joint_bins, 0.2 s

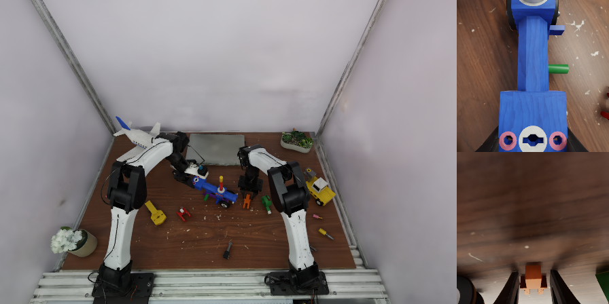R joints 20 129 97 -71 -9 33, 338 -152 16, -26 6 -96, -23 -97 0, 33. L joints -19 134 113 -75 31 98, 385 83 69, -21 -47 -86, -91 42 0, 52. Camera -120 -53 896, 63 -1 -78, -1 -100 1

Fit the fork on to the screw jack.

128 129 130 126 128 128 0 128 128 128 128 128 128 102
